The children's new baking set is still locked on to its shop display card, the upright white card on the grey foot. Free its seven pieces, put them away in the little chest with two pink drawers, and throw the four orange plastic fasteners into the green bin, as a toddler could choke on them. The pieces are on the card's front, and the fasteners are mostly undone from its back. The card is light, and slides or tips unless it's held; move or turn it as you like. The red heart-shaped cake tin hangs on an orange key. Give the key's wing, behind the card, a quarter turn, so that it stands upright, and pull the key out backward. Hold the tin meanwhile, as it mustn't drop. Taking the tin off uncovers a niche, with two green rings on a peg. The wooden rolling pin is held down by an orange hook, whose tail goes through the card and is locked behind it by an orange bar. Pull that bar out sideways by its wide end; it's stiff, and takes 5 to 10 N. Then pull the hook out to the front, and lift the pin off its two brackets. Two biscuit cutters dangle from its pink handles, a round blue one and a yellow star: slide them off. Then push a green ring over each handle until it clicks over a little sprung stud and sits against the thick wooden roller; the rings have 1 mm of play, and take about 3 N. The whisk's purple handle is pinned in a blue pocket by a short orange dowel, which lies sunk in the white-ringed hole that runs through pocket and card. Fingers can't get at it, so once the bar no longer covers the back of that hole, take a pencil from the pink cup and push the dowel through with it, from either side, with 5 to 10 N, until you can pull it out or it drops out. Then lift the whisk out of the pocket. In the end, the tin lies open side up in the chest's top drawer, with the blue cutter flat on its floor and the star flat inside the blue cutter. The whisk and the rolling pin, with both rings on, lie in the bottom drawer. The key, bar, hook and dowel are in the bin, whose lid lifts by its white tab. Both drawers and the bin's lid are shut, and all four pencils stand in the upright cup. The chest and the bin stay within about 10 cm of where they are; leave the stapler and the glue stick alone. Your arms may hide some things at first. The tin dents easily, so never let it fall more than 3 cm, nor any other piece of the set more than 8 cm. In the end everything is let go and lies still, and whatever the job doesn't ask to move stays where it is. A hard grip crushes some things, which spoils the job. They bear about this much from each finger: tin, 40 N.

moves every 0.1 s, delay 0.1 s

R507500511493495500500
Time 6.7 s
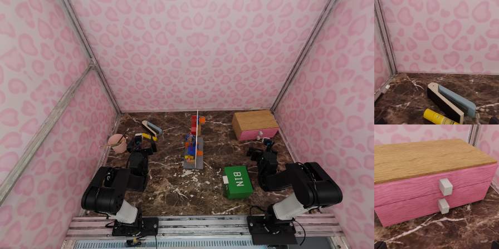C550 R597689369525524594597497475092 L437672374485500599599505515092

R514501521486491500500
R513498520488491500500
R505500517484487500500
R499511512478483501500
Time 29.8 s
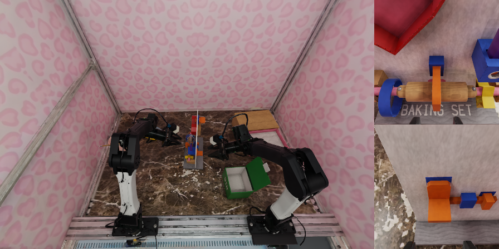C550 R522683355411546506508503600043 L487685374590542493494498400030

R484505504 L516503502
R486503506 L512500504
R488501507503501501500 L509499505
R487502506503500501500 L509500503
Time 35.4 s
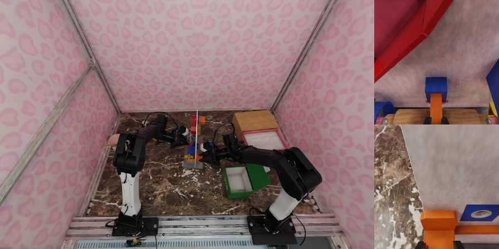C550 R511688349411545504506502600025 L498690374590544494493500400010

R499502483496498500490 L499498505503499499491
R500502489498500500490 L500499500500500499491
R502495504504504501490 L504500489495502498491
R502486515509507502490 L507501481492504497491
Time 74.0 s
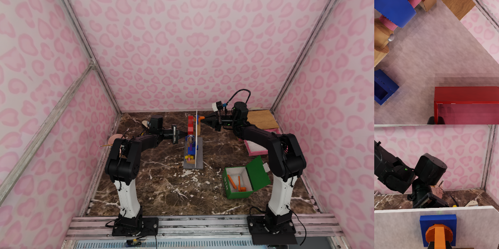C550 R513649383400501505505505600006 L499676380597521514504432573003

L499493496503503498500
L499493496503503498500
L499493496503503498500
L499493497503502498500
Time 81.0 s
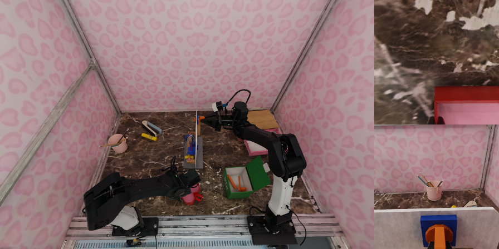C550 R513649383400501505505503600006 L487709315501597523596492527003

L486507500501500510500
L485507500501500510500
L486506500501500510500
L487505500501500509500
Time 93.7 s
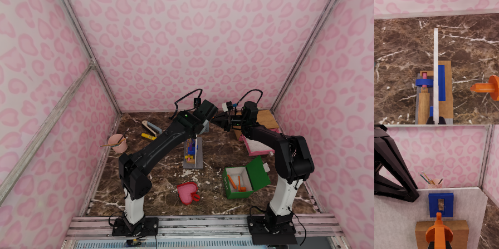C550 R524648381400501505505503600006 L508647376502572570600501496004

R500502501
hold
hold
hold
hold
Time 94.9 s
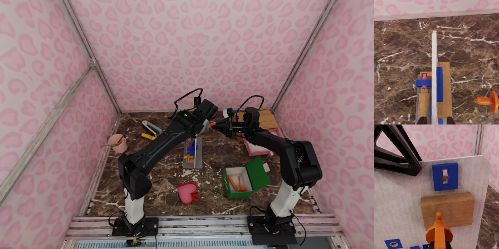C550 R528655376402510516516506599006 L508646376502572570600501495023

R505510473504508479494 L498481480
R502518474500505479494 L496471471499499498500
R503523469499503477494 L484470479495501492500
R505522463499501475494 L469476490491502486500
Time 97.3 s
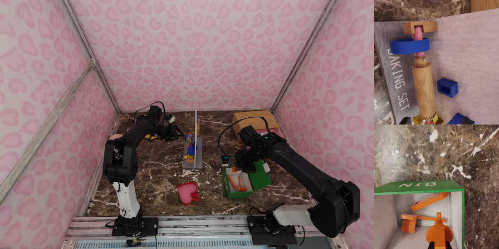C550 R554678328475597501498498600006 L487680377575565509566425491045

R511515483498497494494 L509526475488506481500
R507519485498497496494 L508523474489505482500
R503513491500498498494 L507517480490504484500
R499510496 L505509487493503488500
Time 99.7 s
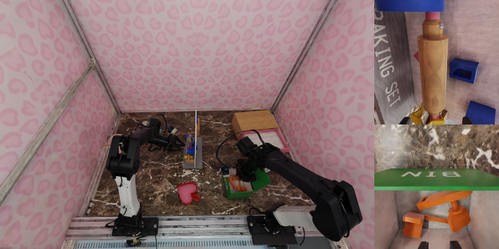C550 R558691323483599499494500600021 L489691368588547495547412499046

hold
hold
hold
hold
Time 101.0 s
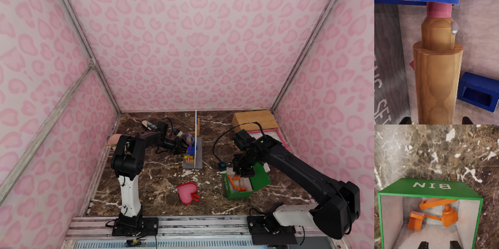C550 R550678323481598498486499599021 L498696367588547494547412502046

R459511505503500498500 L502503506503498501500
R456510508505500498500 L501503504
R456510509506500498500 L501503503
R454511509507500499500 L501502502
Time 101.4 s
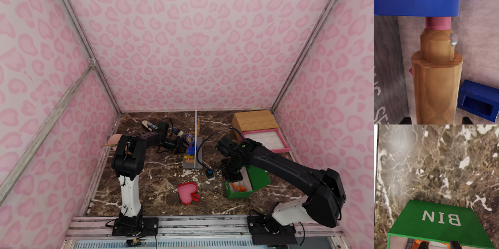C550 R537683319485599494478502598021 L499696368588547496547412502046

R454511510507500499500 L500502501
R454511510506501500500
R452511512505501501500
R451512513504502503500
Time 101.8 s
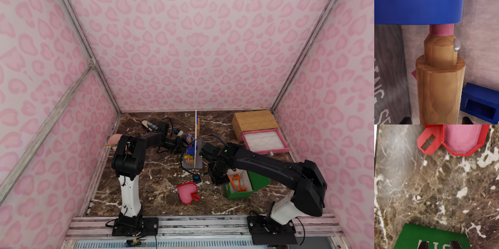C550 R525687317488599495473502596021 L499697369588548497548412501046

R452513513504502503500
R451514514503502505500
R450514514502503506500
R452513514501503507500
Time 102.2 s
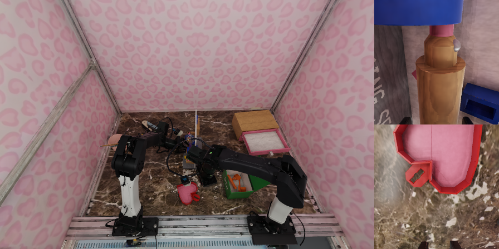C550 R512692318487599495471501596021 L499697369588548498548412501046

R462509511500503506500
R466508510499503506500
R470507510499503506500
R470507511499503506500
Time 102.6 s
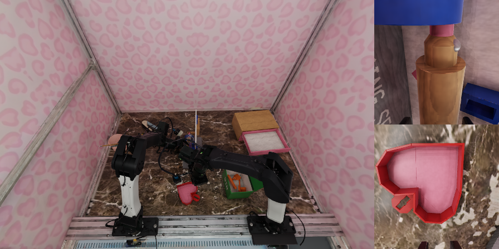C550 R503695321483598494471501596021 L499697369588548498548412501046

R473508509499503505500
R475507509499503505500
R478506508500503504500
R479506508500502504500
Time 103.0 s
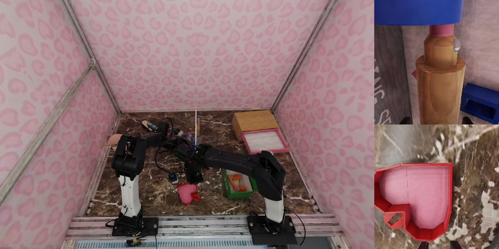C550 R498696322480598492472502596021 L499697369588548498548412500046

R480506507500502504500
R480507507500502504500
R481506507500502504500
R484505507500502503500
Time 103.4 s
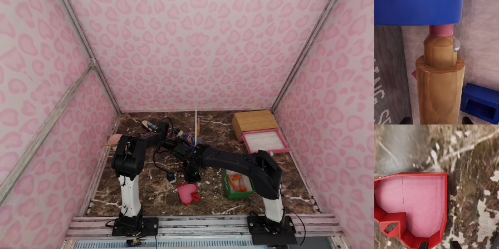C550 R495697323479597491472502596021 L499697369588548498548412500046

R486504506500502503500
R488504505501502502500
R489504505501502502500
R489504506501502502500
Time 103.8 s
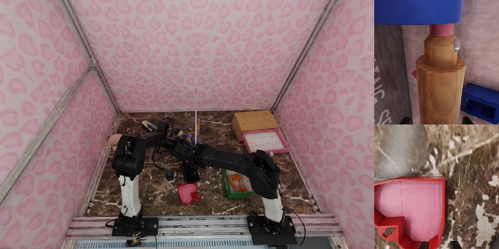C550 R494697323478597491472503596021 L499697369588548497548412500046

R489504506501503502500
R491503505
R494502503
R497500502
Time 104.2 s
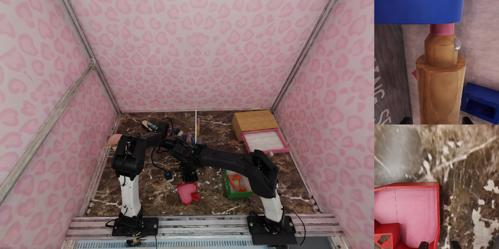C550 R492699324477597492474502596021 L499697369588548497548412501046

R498499501
hold
hold
hold
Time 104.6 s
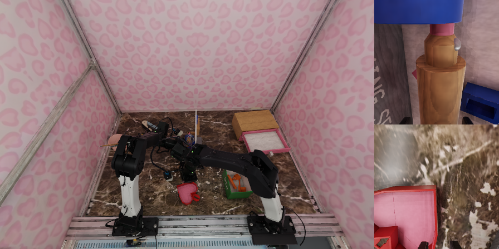C550 R491698324475597492475501597021 L499697369588548497548412501046

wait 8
R497513498501499500500 L501499500500500500472
R494524496501498501500 L501499500500500500472
R494524496 L500499500500500500485
R495528496 L499501500499500501491
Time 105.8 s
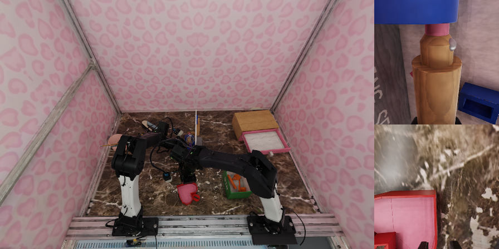C550 R490701323475597492473501596021 L499697369588547497547412500028

R494524499 L499501500499500501491
R494523500 L499501500500500501491
R496520499
R498513500 L500497501
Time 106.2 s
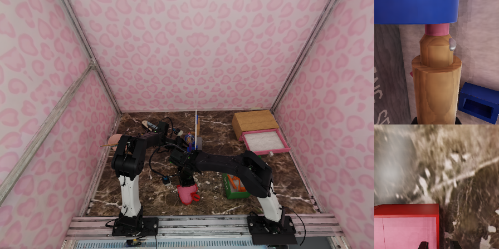C550 R488708323475597492472501596021 L499697369588547497547412500028

R500508500 L500494501
R501504500 L500491501
R503504499 L500488501
R504505499 L500485501
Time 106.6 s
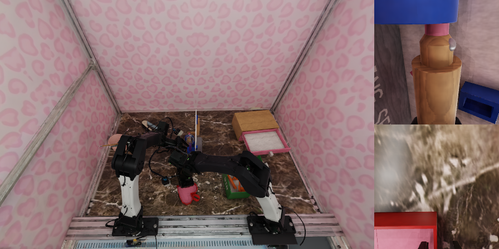C550 R487710323474596493472500596021 L499696369588548497548412500028

R504505499 L500483502
R503503499 L500482502
L500483502
L501483502
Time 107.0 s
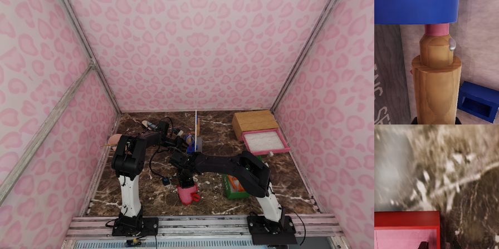C550 R487711323475597492473500596021 L499696369587549496549413501028

L501484502
L501484502
L501484502
L501484502
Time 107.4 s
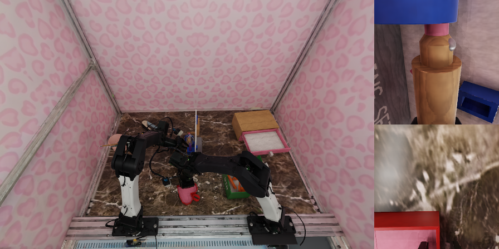C550 R488711323475597493473500596021 L498696368587549496549413502028

L501485503502499498490
L502488504502500498490
L502492504
L502496503
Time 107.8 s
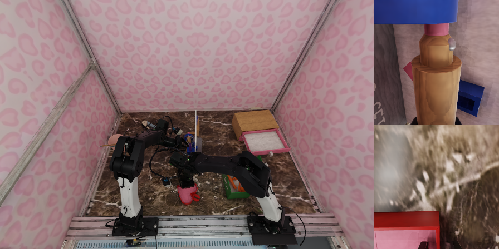C550 R488711323475597493473500596021 L498693368587549497549413502027

L501499501
hold
hold
hold
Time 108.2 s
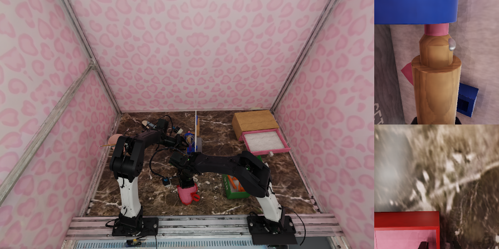C550 R488711323475597493473500596021 L499692369587549497549413501027

hold
hold
hold
hold
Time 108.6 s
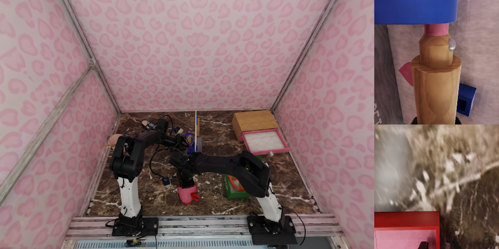C550 R488711323475597493473500596021 L499692369588548497548412501027

hold
hold
hold
R500499500500499501495
R500499500500499501495
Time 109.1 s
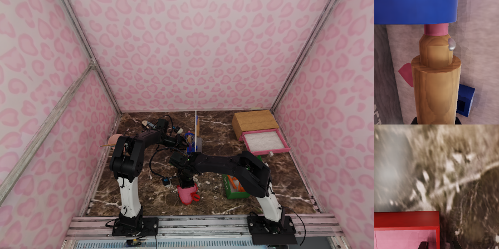C550 R488711323475597493473500596020 L499692369588548497548412501027

R500499500500500501493
R498498501500500501493
R498497501501500501494
R498497501501499501495
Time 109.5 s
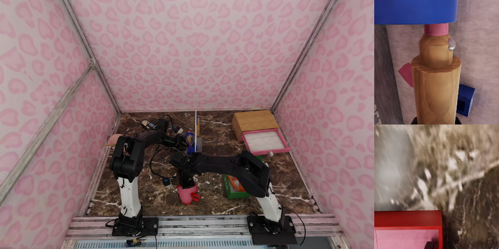C550 R488712322476597492473501596010 L499692369588548497548412500027

R498497501
R498497501
R499497501
R499497501
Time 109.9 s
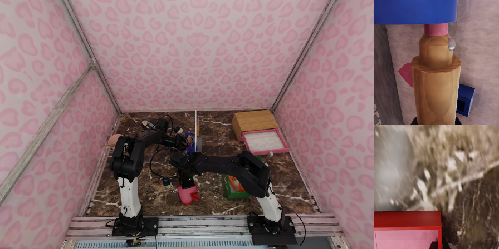C550 R488712322475597492473501596004 L499692369588548497548412500027

R499498501
R499498501
R499498501
R499498501
hold
R499499500500501501496
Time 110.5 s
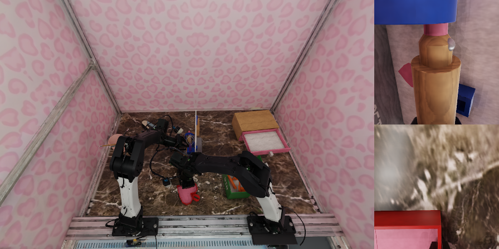C550 R488711322475597493472500596004 L499692369588548497548412501027

hold
hold
hold
hold
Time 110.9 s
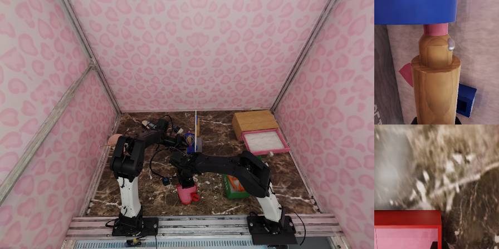C550 R487711323474596493472500596002 L499692369588548497548412501027

R501500500499500500506
hold
R502501499
R502501499
R501501499
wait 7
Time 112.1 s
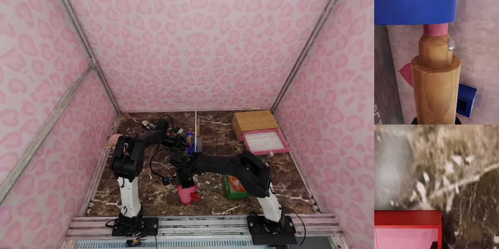C550 R487711323474596493472500596003 L499692369588548497548412501027

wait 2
R501486500 L492500500500500500506
R502471501501501500500 L484500500
R501456502 L477500500
R498458503502501502500 L480499500
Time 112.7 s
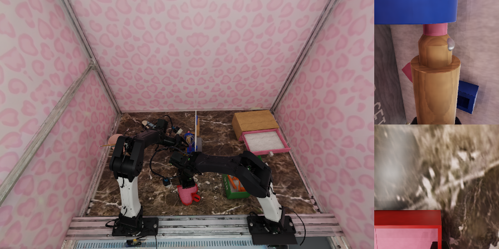C550 R488708322476597491472502596003 L497692369587548497548412500028

R502456505503502504500 L480497500
R509460505503504503500 L481495499
R514458505503505503500 L478494500
R511465506503505503500 L482494501
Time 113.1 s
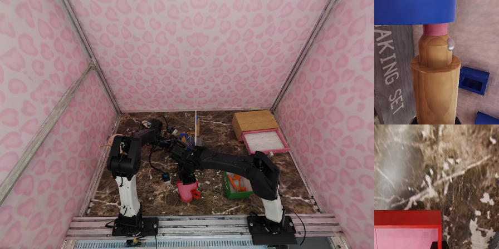C550 R489695322471596494472498596003 L490693369587549497549413501028

R512464509504506503500 L482491500500500498500
R514464510504506503500 L483489499500499498500
R517460511505507504500 L480486500
R513465511505507504500 L483486501
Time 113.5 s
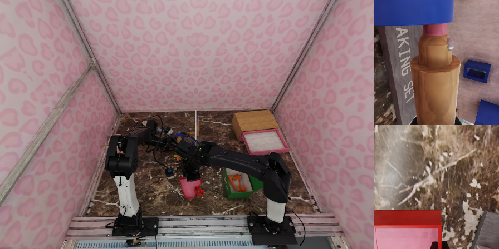C550 R493685323468595496476496597003 L484693369587549498549413501028

R520456514506509505500 L483472502501493498500
R527450517507512505500 L482459501500488497500
R538444523508516505500 L478447501500483497500
R543439527509519506500 L476438505502480497500
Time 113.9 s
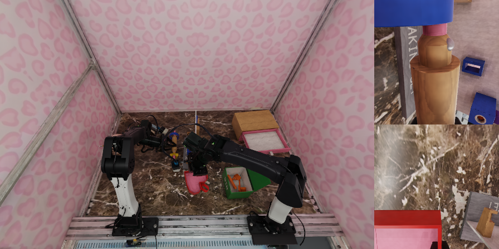C550 R500672326463593503484491598003 L478689370587549504549413506028

R542449527508519504500 L484453505502486497500
R538463526506518502500 L493473502500491498500
R535474525505517500500 L499489500498496498500
R524484519503513499500 L500494499498498499500
